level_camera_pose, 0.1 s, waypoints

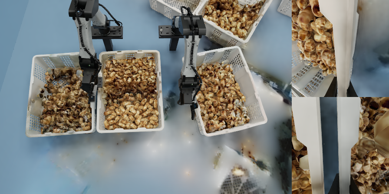R -285 1139 404, -15 96 -23, -98 -17 -6, 12. L 267 1138 408, 41 90 17, -88 44 -18, 13. Camera 1292, 1 95 31, 100 -1 0
R429785351485596477402483494012 L567784352541590517412544482013

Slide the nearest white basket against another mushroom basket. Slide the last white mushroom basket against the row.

R430782358486598484401486499000 L553777352534593514407536489000
